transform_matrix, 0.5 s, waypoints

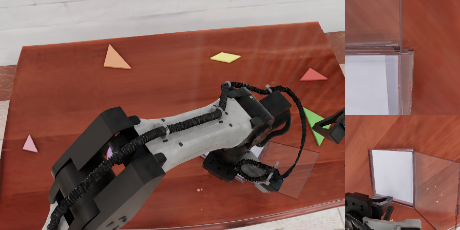R 209 -282 203, 43 32 -84, -50 -69 -52, 93. L 229 -114 31, -1 1 -100, -84 55 1, 19. Camera 4 -2 705, 46 0 -89, 0 -100 0
right matrix: 0.751 -0.497 0.433 0.209 -0.645 -0.693 0.322 -0.282 0.140 -0.522 -0.842 0.203; gripper: 0.093
left matrix: -0.549 -0.836 -0.007 0.229 -0.836 0.549 0.007 -0.114 -0.002 0.009 -1.000 0.031; gripper: 0.019

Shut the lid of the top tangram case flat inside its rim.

right matrix: 0.751 -0.497 0.434 0.209 -0.645 -0.693 0.323 -0.282 0.140 -0.522 -0.841 0.203; gripper: 0.094
left matrix: -0.558 -0.830 -0.002 0.229 -0.830 0.558 0.004 -0.089 -0.002 0.003 -1.000 0.070; gripper: 0.062
